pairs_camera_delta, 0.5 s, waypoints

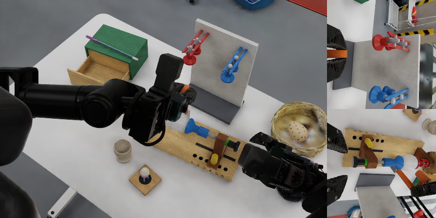R 211 102 946, -28 -16 95, 39 -92 -4, 43. L 61 -52 1015, 39 -28 88, 89 38 -27, 14. Camera 967, 0 -59 -81

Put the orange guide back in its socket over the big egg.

R: position x=+0 y=+0 z=+0 rotation rx=+0.0 ry=+0.0 rz=-0.1 grip=+1 | L: position x=+0 y=+10 z=+13 rotation rx=+0.8 ry=+0.0 rz=+0.0 grip=-14
